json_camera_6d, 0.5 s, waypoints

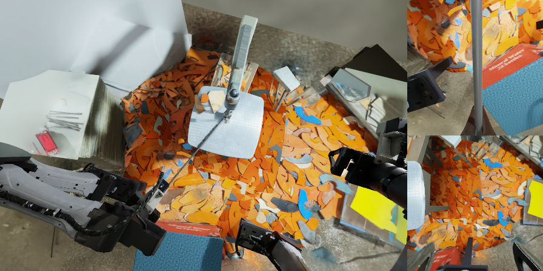R 354 62 454, 14 -19 97, 95 30 -8, 93. L -174 237 619, 8 19 98, 78 60 -18, 4. Camera 655, 0 -26 -97
{"right": {"position": [0.354, 0.062, 0.454], "rotation": [0.272, -0.936, -0.223, 0.952, 0.295, -0.076], "gripper": 0.093}, "left": {"position": [-0.174, 0.237, 0.619], "rotation": [0.620, -0.778, 0.100, 0.781, 0.598, -0.179], "gripper": 0.004}}

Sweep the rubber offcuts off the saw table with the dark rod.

{"right": {"position": [0.354, 0.062, 0.454], "rotation": [0.272, -0.936, -0.223, 0.953, 0.295, -0.075], "gripper": 0.093}, "left": {"position": [-0.157, 0.180, 0.634], "rotation": [0.666, -0.736, 0.119, 0.743, 0.641, -0.193], "gripper": 0.000}}
